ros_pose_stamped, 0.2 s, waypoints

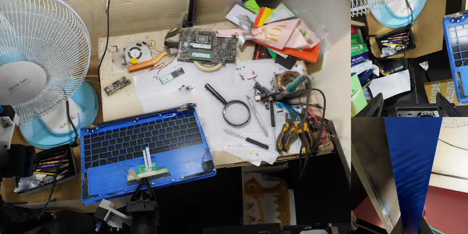R 151 88 57, 96 0 -28, 28 6 96, 10. L 194 363 138, 16 0 -99, -1 -100 0, 74. Camera 29 17 810, 36 -1 -93, -4 -100 0
right_pose: {position: {x: 0.1513, y: 0.0875, z: 0.0573}, orientation: {x: 0.550, y: 0.581, z: 0.413, w: 0.435}}
right_gripper: {position: 0.0096}
left_pose: {position: {x: 0.1936, y: 0.3628, z: 0.1378}, orientation: {x: 0.997, y: -0.005, z: 0.082, w: 0.001}}
left_gripper: {position: 0.0738}

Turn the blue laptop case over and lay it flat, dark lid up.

right_pose: {position: {x: 0.1522, y: 0.0870, z: 0.0708}, orientation: {x: 0.558, y: 0.574, z: 0.415, w: 0.432}}
right_gripper: {position: 0.0004}
left_pose: {position: {x: 0.1935, y: 0.3628, z: 0.1379}, orientation: {x: 0.997, y: -0.005, z: 0.082, w: 0.000}}
left_gripper: {position: 0.0741}
